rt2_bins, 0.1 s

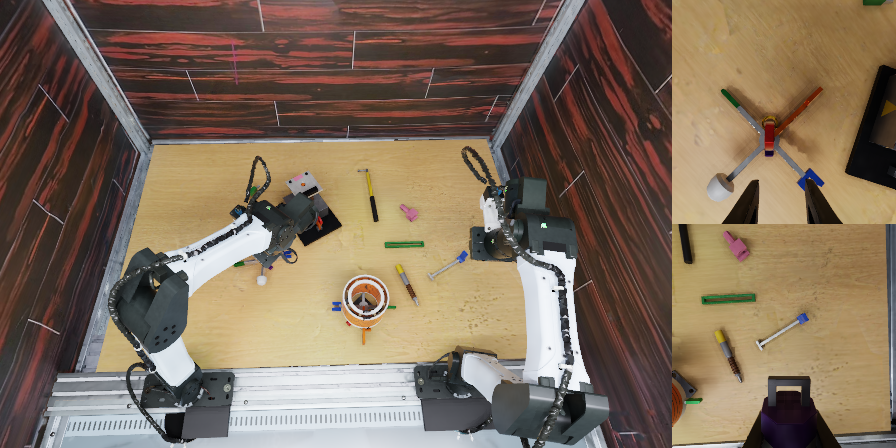R 237 -338 230, 37 -2 -93, -5 -100 0, 27. L 308 137 112, 34 28 -90, 76 -65 9, 33. Camera -108 -8 936, 50 -3 -86, -3 -100 1

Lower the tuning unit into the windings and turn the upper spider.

0 128 128 128 128 128 128 255 128 128 128 127 128 128 161
